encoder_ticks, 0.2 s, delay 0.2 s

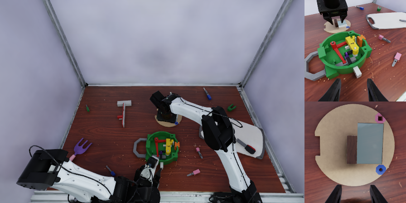R joints 40 131 109 -54 18 50, 414 -18 58, 36 -9 -93, -21 -98 1, 41. L joints -96 67 21 -4 -56 -45, 113 51 107, 78 -45 -44, -50 -87 0, 43. Camera -155 47 862, 66 2 -75, 1 -100 -2
2500,3543,3284,1437,2256,2618,41,958,2815,2287,2002,1414,1538,43

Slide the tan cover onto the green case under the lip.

2488,3569,3316,1487,2306,2609,41,958,2815,2287,2002,1414,1538,43
